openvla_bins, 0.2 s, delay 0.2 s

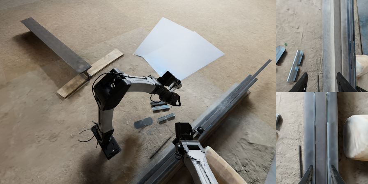R 250 276 732, 36 28 89, 63 63 -45, 32. L 223 66 827, 67 49 56, 52 22 -82, 52. Camera 902, 0 -57 -82

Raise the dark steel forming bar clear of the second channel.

128 128 128 128 128 128 73 128 128 128 128 128 128 137
